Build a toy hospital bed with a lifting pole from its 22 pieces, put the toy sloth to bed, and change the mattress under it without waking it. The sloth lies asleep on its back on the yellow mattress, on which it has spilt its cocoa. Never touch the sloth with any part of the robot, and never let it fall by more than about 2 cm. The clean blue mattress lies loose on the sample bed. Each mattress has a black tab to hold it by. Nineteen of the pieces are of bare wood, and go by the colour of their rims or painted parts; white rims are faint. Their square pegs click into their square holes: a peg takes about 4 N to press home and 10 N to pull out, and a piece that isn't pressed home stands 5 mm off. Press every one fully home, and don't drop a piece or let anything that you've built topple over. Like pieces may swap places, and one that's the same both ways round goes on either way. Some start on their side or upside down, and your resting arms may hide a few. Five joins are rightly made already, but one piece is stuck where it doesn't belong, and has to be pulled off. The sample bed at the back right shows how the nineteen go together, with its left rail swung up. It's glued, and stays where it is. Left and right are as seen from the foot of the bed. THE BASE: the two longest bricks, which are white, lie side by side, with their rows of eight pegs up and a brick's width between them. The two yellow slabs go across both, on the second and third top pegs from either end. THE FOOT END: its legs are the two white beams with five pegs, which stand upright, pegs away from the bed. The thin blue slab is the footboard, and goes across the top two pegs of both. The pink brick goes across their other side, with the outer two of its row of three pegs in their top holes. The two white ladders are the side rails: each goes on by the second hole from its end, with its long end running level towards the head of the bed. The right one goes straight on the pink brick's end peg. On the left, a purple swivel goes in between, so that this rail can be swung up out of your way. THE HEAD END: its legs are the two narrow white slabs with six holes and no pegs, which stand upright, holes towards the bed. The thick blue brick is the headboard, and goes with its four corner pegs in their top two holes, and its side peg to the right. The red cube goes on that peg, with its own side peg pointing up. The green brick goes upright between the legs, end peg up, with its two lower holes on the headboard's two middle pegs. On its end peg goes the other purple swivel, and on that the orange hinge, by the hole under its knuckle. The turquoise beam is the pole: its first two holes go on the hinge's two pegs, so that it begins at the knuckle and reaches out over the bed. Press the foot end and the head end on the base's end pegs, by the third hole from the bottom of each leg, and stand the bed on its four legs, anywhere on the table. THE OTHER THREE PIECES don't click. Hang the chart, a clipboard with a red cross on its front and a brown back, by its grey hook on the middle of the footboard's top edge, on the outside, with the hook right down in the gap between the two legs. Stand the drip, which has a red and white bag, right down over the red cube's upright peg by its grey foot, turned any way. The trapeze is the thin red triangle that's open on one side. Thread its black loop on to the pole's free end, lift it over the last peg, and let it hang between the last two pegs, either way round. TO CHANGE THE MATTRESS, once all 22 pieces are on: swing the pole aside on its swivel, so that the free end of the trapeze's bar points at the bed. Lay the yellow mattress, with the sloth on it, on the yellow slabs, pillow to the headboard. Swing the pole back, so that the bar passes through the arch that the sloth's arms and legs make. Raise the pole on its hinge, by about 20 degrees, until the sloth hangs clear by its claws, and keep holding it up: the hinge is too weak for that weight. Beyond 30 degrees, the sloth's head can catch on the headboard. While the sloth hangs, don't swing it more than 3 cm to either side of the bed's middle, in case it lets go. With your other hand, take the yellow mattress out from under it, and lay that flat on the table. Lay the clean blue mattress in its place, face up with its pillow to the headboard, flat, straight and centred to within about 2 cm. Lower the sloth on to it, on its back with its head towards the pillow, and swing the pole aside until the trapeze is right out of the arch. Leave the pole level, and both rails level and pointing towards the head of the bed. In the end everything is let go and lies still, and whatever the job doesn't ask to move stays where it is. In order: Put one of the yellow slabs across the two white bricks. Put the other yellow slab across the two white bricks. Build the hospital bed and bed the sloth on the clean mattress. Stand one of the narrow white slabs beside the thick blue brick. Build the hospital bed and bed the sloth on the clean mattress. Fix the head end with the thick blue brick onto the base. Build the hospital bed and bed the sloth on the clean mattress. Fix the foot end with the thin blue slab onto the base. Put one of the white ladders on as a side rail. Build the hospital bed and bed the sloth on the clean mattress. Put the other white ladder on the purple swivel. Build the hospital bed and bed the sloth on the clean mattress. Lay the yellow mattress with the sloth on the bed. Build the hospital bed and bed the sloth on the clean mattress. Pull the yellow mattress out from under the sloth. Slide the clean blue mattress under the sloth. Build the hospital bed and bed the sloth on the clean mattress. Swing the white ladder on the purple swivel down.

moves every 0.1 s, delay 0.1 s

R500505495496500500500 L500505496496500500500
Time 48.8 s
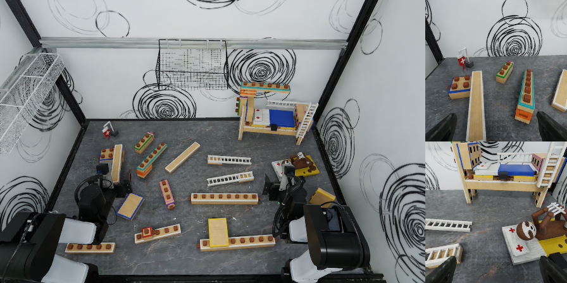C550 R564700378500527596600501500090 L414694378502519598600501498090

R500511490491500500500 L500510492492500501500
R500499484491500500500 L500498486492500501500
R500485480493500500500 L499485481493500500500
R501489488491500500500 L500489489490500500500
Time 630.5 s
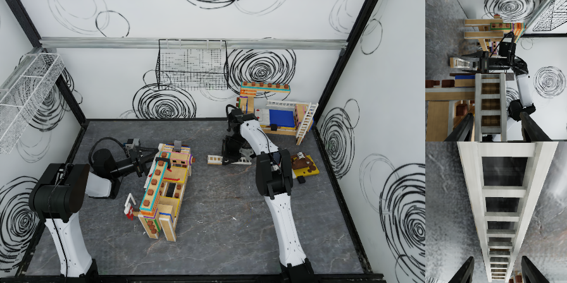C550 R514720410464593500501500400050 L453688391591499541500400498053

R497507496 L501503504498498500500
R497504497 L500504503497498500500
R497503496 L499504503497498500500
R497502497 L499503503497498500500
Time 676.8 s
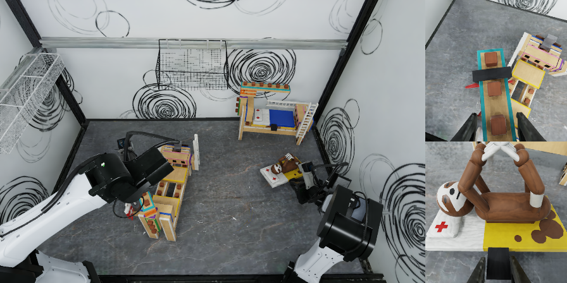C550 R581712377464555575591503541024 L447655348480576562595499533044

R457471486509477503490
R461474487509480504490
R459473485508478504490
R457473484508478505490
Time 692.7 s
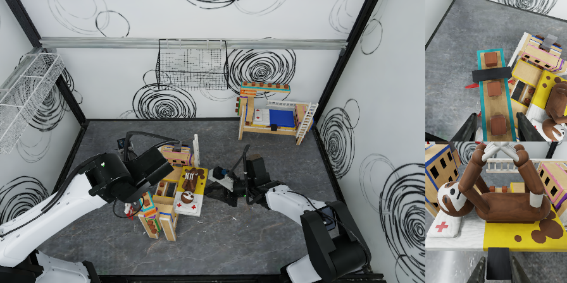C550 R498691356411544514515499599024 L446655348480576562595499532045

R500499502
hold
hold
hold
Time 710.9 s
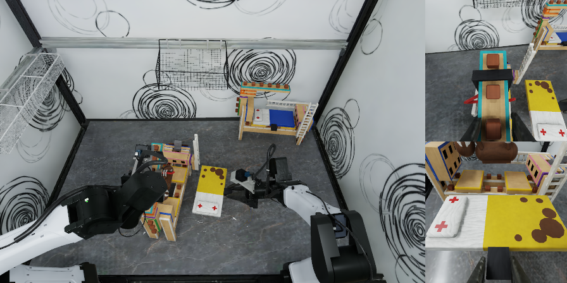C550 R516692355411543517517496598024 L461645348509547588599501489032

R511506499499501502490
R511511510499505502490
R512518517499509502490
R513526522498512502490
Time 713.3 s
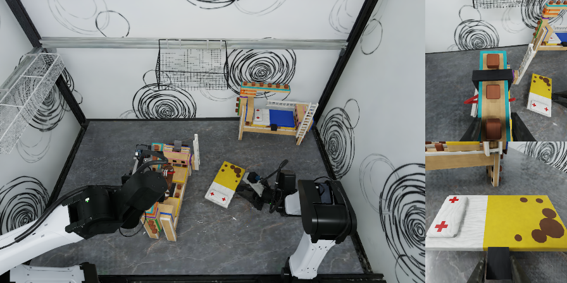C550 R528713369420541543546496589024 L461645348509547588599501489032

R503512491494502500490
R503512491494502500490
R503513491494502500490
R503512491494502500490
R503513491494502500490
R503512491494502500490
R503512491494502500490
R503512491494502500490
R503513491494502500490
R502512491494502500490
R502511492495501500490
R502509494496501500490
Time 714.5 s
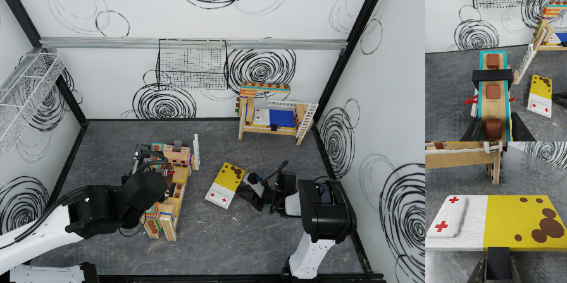C550 R529714369420541543546497589024 L461645348509547588599501489032

R501509494496501500490
R501509494496501500490
R501509494496501500490
R501509494496501500490
R501509494496501500490
R501507495496501500490
R501504497
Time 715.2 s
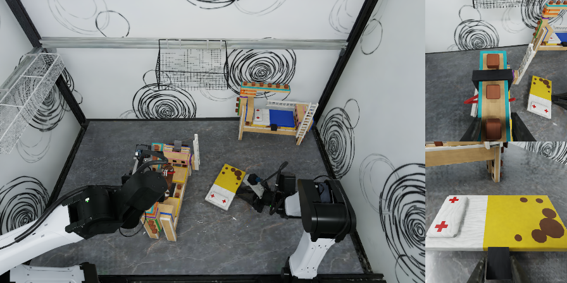C550 R529716368420542543547499588024 L461645348509547588599501489032

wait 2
R501505499500500499490
R501509499
R501512500501500497490
R501508500
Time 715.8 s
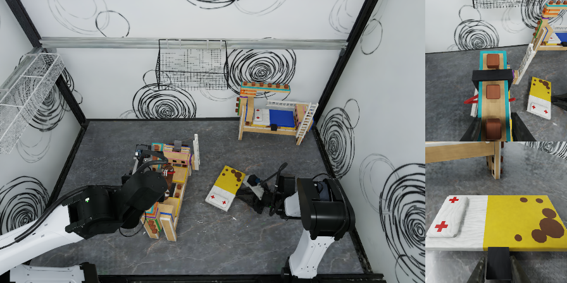C550 R529718367420543542547501588024 L461645348509547588599501489032

R501505501502499498490
R501505501502499498490
R500506500
R499506500502499498490
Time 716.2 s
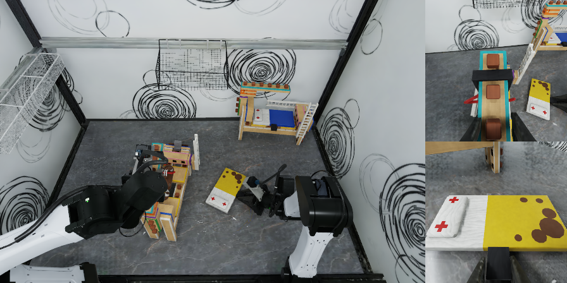C550 R529721367421545542548502588024 L461645348509547588599501489032

R500505501502499498490
R500503501502499498490
R500503500
R500502500
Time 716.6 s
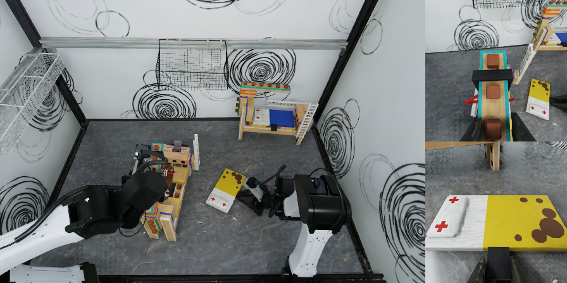C550 R529722367422545543548501588024 L461645348509547588599501489032

R501502500
R501502500
R500502500
R500502500
R500502500
R501502500
R500502500
R500502500
R500502500
R501502500
R501502500
R500502500
R500502499
R500502500
R500502500
R500502500
R500502500
R500502500
R501502500
R501502500
R500502500
R500502499
R500502500501499499531
R500502500501499499531
R500502500501499499526
R500502499
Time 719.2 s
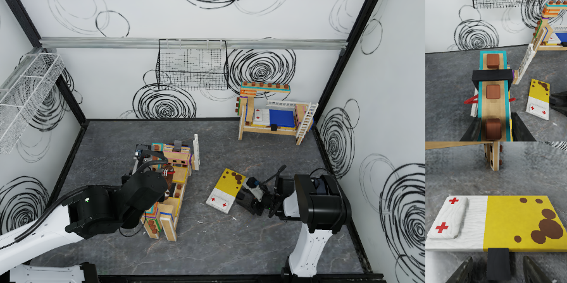C550 R529722367422545543548500588053 L461645348509547588599501489032

R500502499
R500502499
R500502499
R500502499
R499502499
R499502499
R500502499
R500502499
R500502499
R500502499
R500502499
R500502499
R500502499
R500502499
R500502499
R500502499
R500502499
R500502499
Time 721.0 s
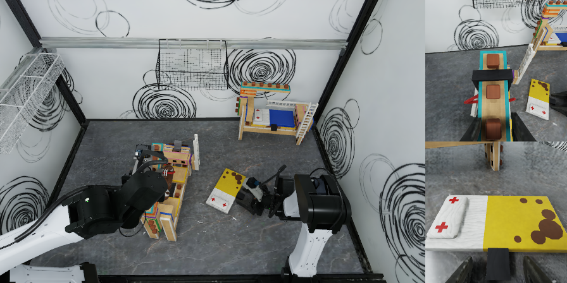C550 R529722367422545543548499588054 L461645348510547588599501489032

R499502499
R499502499
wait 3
R503499495498499499500
R506498490496498499500
R510492487495498500500 L500501500499501500490
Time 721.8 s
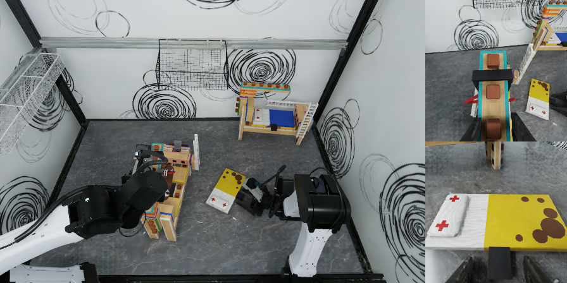C550 R530722367422546542547500588054 L461645348510547588599501489032

R513486485494499500500 L500501499
R517478491495502499500
R519473496494505499500 L500502499
R523472514493514496500 L500502499
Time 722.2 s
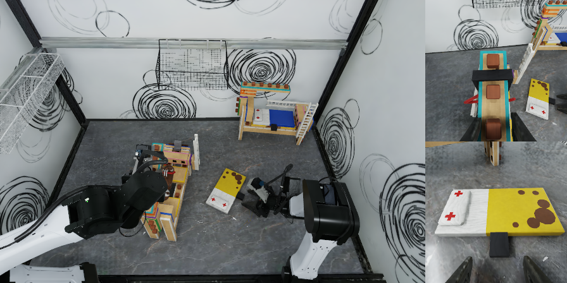C550 R535719365424549542549502587054 L461645348510547588599501489032

R527474528491522493500 L500502499
R531473540491530491500 L500502499
R536471547492536490500 L500502499
R539468553495540490500 L499502499
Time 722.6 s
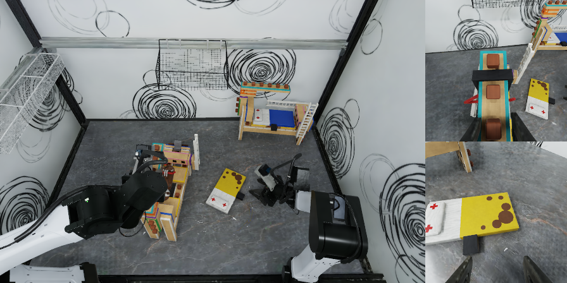C550 R543710374437555555565500576054 L461645348510547588599500488032

R541466558498542489500 L499502499
R541463561502543491490 L499502499
R540461562504544493490 L498502499
R538462561506543498494 L498502499
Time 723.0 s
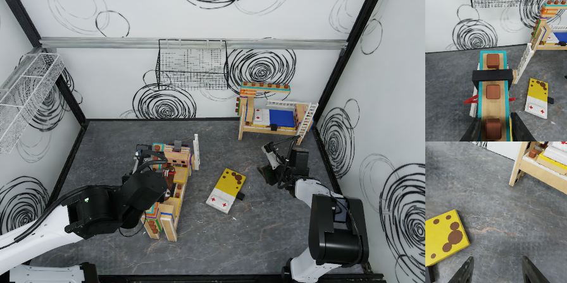C550 R553699392466560573587491548048 L461645348511547588599500488032

R536463561508542503500 L498502499
R533463558510538508500 L498502499
R530460557513534510500 L498502499
R525463553514528511500 L498502499
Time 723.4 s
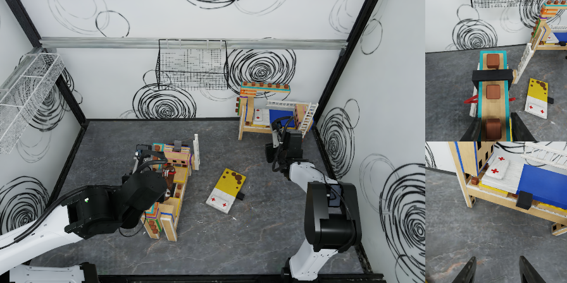C550 R562691410493556582598490515045 L461645348511547588599500488032

R521467548514524510500 L498502499
R514482537511516507500 L498502499
R508493529508511504500 L499502500
R504495518506507503500 L499502500
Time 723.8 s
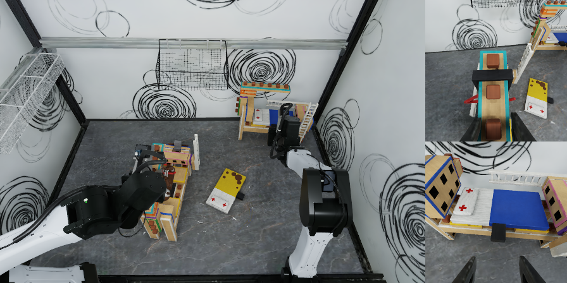C550 R567687423506550586600497494045 L461645348511547588599500488032

R502490512506505502500 L499502500
R501483509506503501500 L499502500
R500480509507503501500 L499502500
R500481508507503500500 L499502500
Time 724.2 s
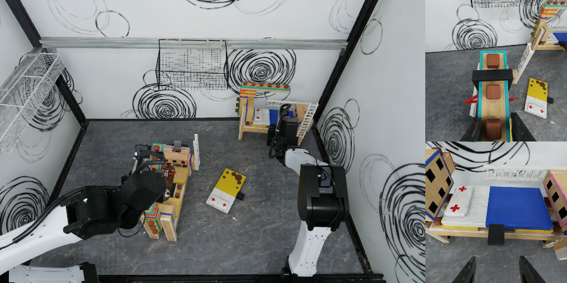C550 R568689425508551586600498492045 L461645348511547588599500488032

R500482507506503501500 L499502500
R500483507506503500500 L499502500
R500483507506502500500 L499502500
R500484507506502500500 L499502500
R500483507506502501500 L499502500
R500484507506502500500 L500502500
R500484507506502500500 L500502500
R500484507506502500500 L500502500
R500484506505502501500 L499502500
R500484506505502501500 L500502500
R500484506505502500500
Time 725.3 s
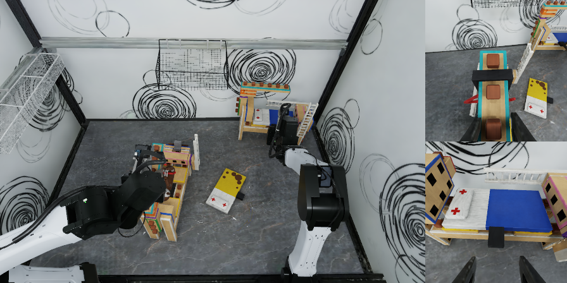C550 R568689425508550586600498492045 L461645348511547588599499487032

R500484506505502500500 L499502500
R500485506505502500500
R500485506505502500500 L500502500
R500484506505502501500
R500485506505502500500 L500502500
R500485506505502500500
R500484506505502501500 L500502500
R500484506505502500500 L500502500
R500484506505502500500
R500484506505502500500
R500484506505502501500 L499502501
R500484506505502500500 L499502501
R500486506505502500500
R500488505504502500500
R500488505504502501500
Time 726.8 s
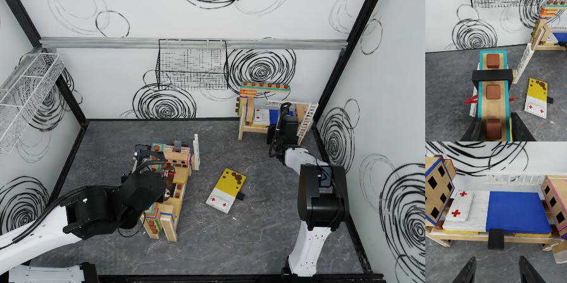C550 R568688426508549587600499491045 L461645348511547588599499487032

R500488505504502501500
R500488504504502501500
R500489504504502500500
R500489504504502500500
R500489504504502500500
R500489504504502500500
R500489504504502500500
R500490504504501501500
R501490503503501501500
R501491503503501501500
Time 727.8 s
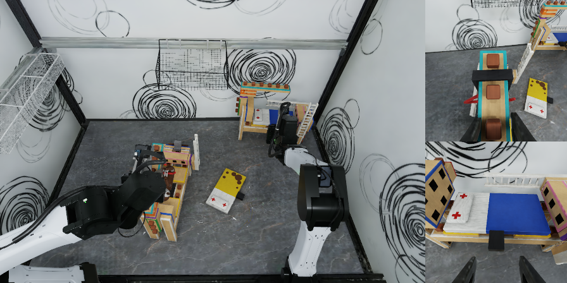C550 R568687426509548587600498491045 L461645348511547588599499487032

R501491503503501501500
R501491503503501501500
R501491503503501501500
R501491503503501500500
R501491503503501500500
R501491503503501500500
R501492502
R501492502
R500493502
R500494502
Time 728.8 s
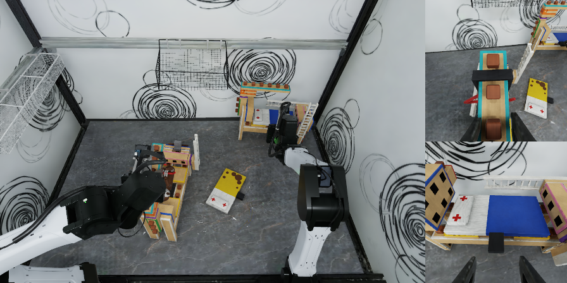C550 R568686426509547588600499490045 L461645348511547588599500488032

R500494501
R500495501
R500495501
R500495501
R500495501
R500495501
R500495501
R500496501
R500496501
R500497500
R499498500
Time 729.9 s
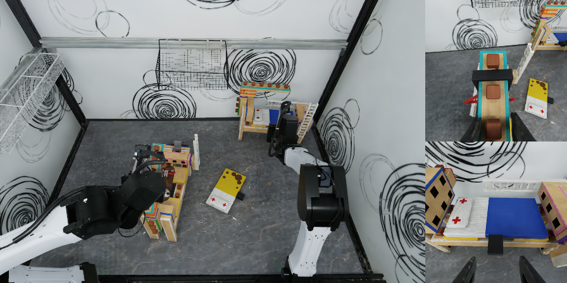C550 R568685427510546588599499490045 L461645348511547588599500488032

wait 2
R499502505501500500500
R500507509503500500500
R500511511
R500518510
R500520510499500501500
R500517510
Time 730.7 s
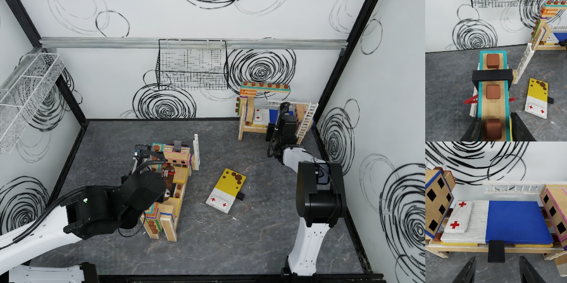C550 R568687430510544589599499489045 L461645348511547588599500488032

R500514510
R500512507
R500512505
R500513505498500500500
